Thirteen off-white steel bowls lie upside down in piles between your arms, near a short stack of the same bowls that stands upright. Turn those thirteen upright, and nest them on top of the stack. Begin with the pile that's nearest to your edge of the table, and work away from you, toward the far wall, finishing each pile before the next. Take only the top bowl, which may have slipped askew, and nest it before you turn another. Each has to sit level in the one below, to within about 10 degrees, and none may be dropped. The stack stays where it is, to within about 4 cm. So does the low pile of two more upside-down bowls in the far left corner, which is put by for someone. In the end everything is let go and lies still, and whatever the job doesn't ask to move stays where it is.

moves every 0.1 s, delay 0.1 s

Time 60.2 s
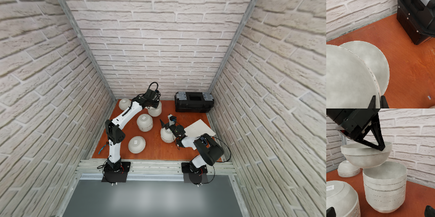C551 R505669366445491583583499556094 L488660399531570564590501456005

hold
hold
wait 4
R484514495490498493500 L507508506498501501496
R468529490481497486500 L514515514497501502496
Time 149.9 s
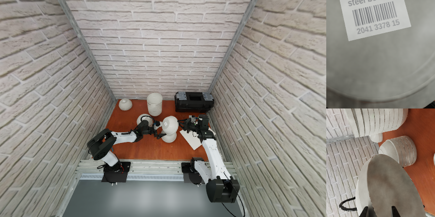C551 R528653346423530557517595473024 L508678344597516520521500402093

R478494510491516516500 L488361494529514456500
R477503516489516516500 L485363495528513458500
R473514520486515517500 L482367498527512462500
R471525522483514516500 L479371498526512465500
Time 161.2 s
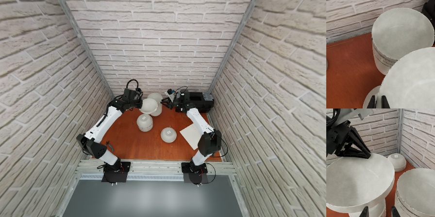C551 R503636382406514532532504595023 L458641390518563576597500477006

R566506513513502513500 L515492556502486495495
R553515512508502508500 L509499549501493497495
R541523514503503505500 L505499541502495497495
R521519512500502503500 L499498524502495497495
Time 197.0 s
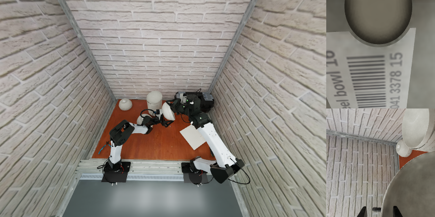C551 R507618360427525564535594503027 L522651358593464512511496401094

hold
hold
hold
hold
R500499499500499499473
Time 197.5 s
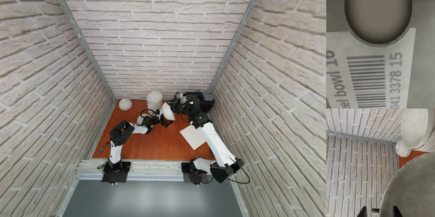C551 R507618360427526564535594502027 L522651358593464512511496401094

R500499500500499500473
R500499500500499500490
R501495499501499500493
R501495499501499500493
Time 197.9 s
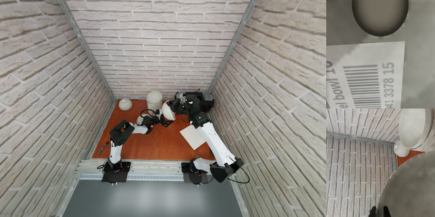C551 R507619361428527564536593501007 L521651358592464512512496401094

R501495499501499500493
R500495498
R500495498
R500495498
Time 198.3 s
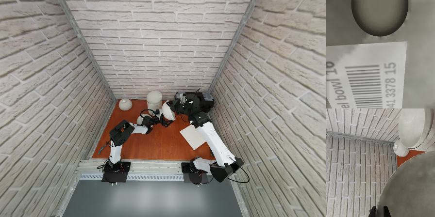C551 R507619361428528563536593500007 L521651358592464512512496401094

R500495499
R499496499
R499497499
R500498500
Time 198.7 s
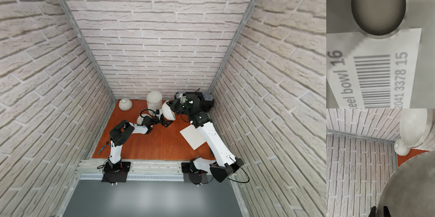C551 R507618360427527563536593501007 L521651358592464512512496401094

R500498501
R501498501
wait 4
R505497498500499500493 L490499499500501501460
R510495496499497500493 L479498498500502501460
R517491497499498500493 L462506509495497504460
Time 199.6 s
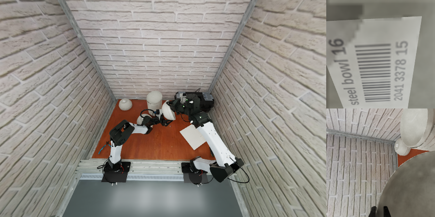C551 R508617360426526562535594502007 L521653357593466512510495401055

R521490496499499500493 L447510521492490507469
R515493498499501500493 L456510544487481513479
R509498499499502500493 L474511560483476519494
R503508504496505501493 L489508563483475522500
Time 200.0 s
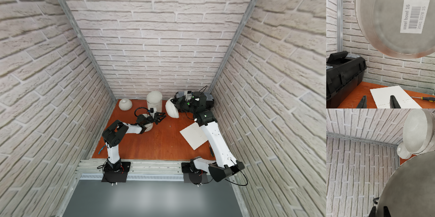C551 R514613362427524564534594504007 L506656369593478530527486405025

R502514509493508502493 L492506561485475525500
R502525516490513504493 L486504552486476527500
R501537522487517506493 L479503545487477529500
R500549526484520507493 L471498535489479529500
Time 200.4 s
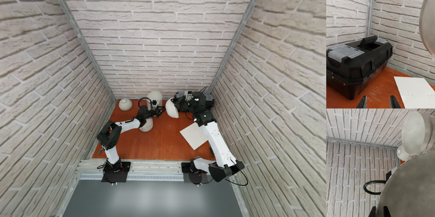C551 R514617364431526567532595496007 L506655385586504550550482415025

R502552526483522508493 L467494527490481530500
R502550523485522508493 L464490518492484528500
R503550522486522508493 L463485512493487525500
R502549517487520506493 L465484507495490521500
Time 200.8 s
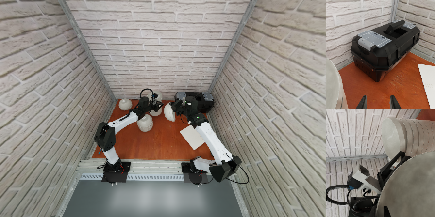C551 R513632369441533573524594477007 L499651393573528562566491426025

R502547514488518505493 L468482505497493517500
R502538508491514503493 L474478509500494511500
R502532504493510502493 L478473513502496506500
R503522503495507501493 L485479511503497503500
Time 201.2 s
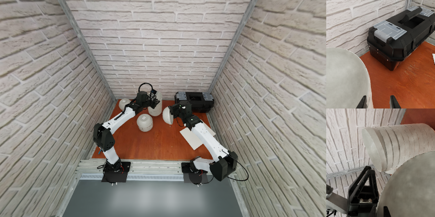C551 R512643372448539576519592466007 L491645396565538566572498430025

R503516502497505500493 L491490508502498502500
R502512502497504500493 L497503504
R502512501497504500493 L498503504
R502513501497504500493 L499501504
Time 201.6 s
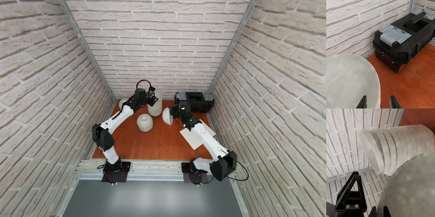C551 R512644372449539577517592465007 L489642397564539567573500431025

R502513501497504499493 L499500505
R502512501497503499493 L499499505
R502508501 L499498504
R501505500 L499496503
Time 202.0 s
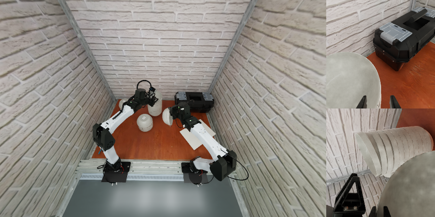C551 R513646372451540578517591463007 L490643398563540567573500431025

R501503500 L499495502
R500502499 L500496501
L500498501
hold
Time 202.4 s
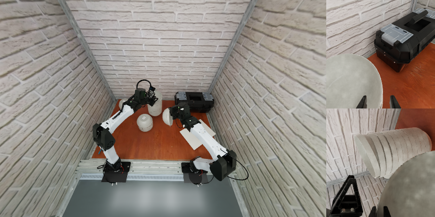C551 R513647372452541578516591463007 L489642398563539567573501431025

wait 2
L508508510502500499495
L516516520504500498495
L520526523503500498500
L521529521
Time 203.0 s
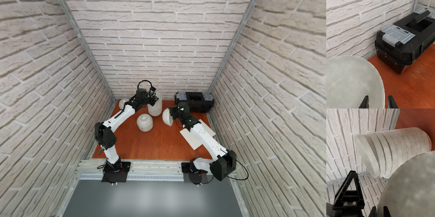C551 R513647372452541578516591462007 L492648403563538568573501432020

L517522515502500499500
L516516510
L515511505501501499500
L514511502
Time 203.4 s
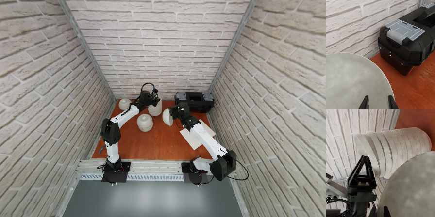C551 R513647372452541578516591462007 L494654409562537570574503433020

L512511499
L510511496497502500500
L509511495497502501500
L509511494497502501500
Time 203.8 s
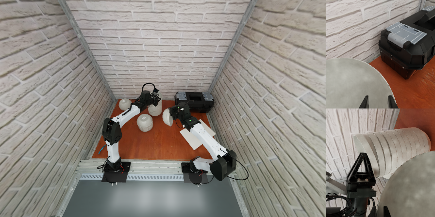C551 R513647372452541578517591462007 L495654410562535570574503433020

L509511494497502501500
L509511494496502501500
L508511494496502501500
L507510494497502501500
L506509494497502501500
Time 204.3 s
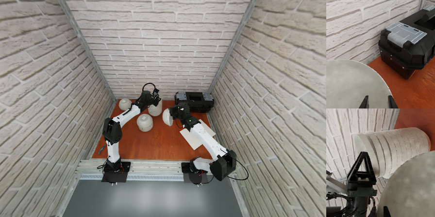C551 R513647372452541578517591462007 L496655410562535570574503433020

L505509494497502501500
L504508495497502500500
L503508496497502500500
L502507497497501500500
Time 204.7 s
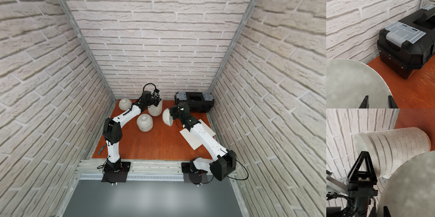C551 R513647372452541578517591462007 L497655410562536570574503433020

L502507497
L501506497
L501506497
L501505498
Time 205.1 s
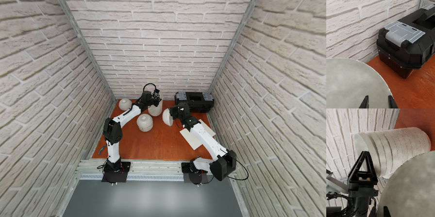C551 R513647372452541578517591462007 L497655409562536570574502433020

L500505498
L500505498
L500505498
L499504499
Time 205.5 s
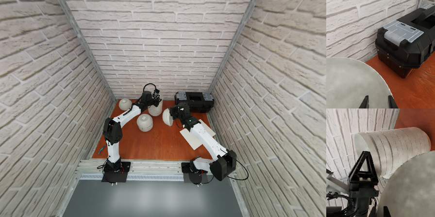C551 R513647372452541578517591462007 L497656409563537569573501432020

L499502500
L498502500
L498502501
L498502500
L496490503503499499500
L495478506506498498500
L492467508509497496500
L489456510512496495500
L487449510512496495500
L485443509513496495500
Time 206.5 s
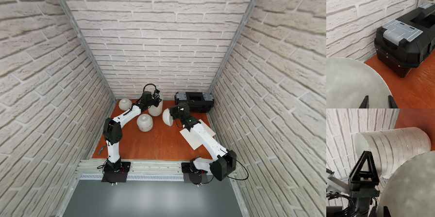C551 R513647372452541578517591462007 L497656409563537568573501432020

L482436501513496494500
L482431493514497494500
L479430486514497494500
L475430482515497493500
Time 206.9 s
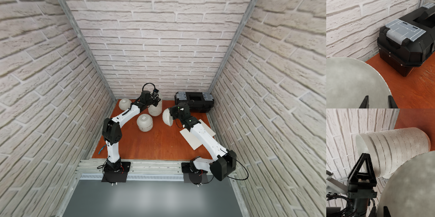C551 R513647372452541578517591462007 L495654407562538568574501432020

L477436489515497494500
L481442498515496494500
L484448505514495494500
L485451507514495495500
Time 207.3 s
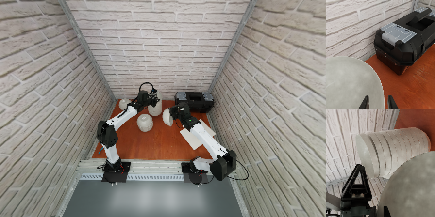C551 R513647372452541578517591462007 L493650403564536568573501431020

L485451507514495495500
L485450507514495495500
L487451506514496495500
L489456507513496495500
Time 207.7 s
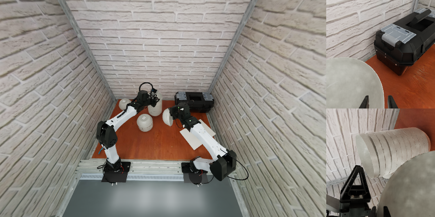C551 R513647372452541578517591462007 L492646402564533569573502431020

L492467507510496496500
L497481506506498497500
L500494503
L501501502
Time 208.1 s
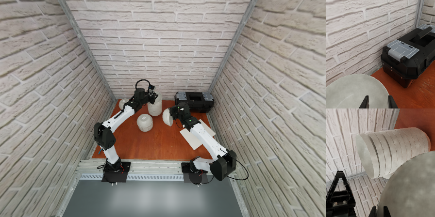C551 R513647372452541578517591462007 L490636404563524574575506434020

L501504501
L501504501
L501504501
L500504501
L501505501
L501505501
L501505501
L501505501
L501505501
L500505501
L500505501
L500505501
L500505501
R493496491509488493493 L486516479492507510520
R486493482517476486493 L471527456485515520520
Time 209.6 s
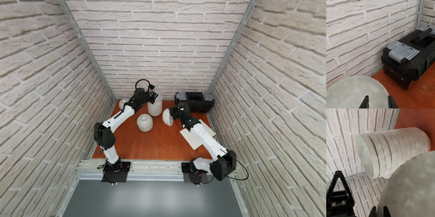C551 R513647372452541577519591463007 L489637404563525573575506434029

R479491472525466481493 L457525440479523524511
R475486469529462479493 L451513429477528523500
R472486468532460479493 L459496431480529516500
R469490468532460479493 L468491433482529510500
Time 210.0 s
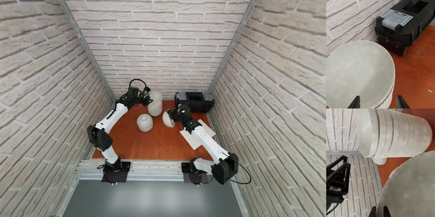C551 R507647363435538566545589492007 L473641393565551556561508421039

R466497468531459479493 L489502445485524505500
R465501468530459478493 L506512458488518502500
R465505470529459478493 L512519471489512501500
R465509472528459477493 L512515480492508500500
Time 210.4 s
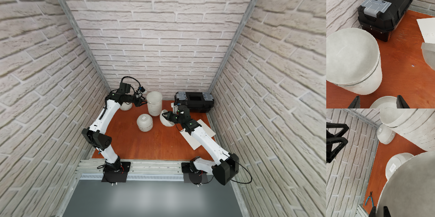C551 R497648354421538547557574535007 L469639384570558542548505412039

R466507475529459478493 L509513485493506500500
R469507476529459478493 L507511487494505499500
R473508478528458478493 L507511488494505499500
R476512479527458478493 L507510488495505499500
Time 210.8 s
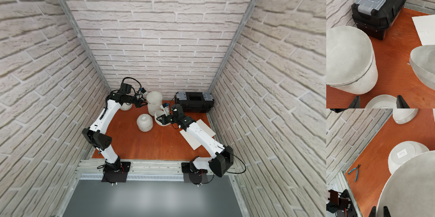C551 R487652347416548526549547573007 L470640382571558539546503411039

R480514482526458478493 L506509490495504500500
R484517482525458478493 L504506493497502500500
R488515486523460479493 L502502496
R491514489521463480493
